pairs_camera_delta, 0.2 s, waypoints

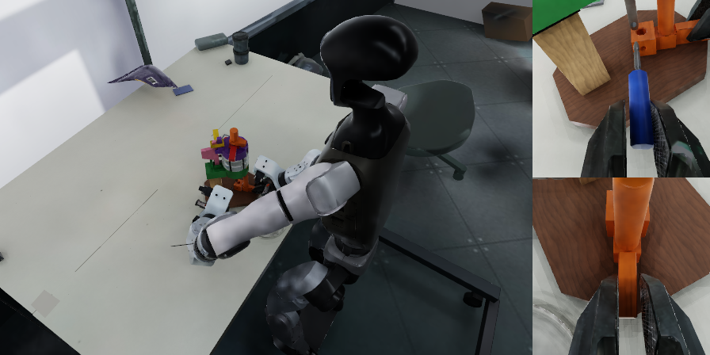R -31 33 1008, -73 21 65, 33 -73 60, 10. L -111 66 945, 18 -36 91, 92 39 -3, 12. Camera 825, 0 -64 -77

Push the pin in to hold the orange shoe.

R: position x=-4 y=-2 z=+1 rotation rx=-0.3 ry=+0.1 rz=-0.2 grip=-10 | L: position x=+0 y=+0 z=+0 grip=-12
